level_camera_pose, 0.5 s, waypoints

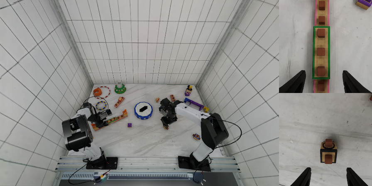R 219 823 388, -1 100 0, 87 1 49, 55. L -265 837 410, 45 87 22, 46 -1 -89, 56. Camera 893, 0 76 65, 100 0 0
R555706347499600500587501549055 L434709353545587522546499411056

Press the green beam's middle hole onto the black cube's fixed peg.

R555706347499600500587501549056 L437717354545587521546497411055
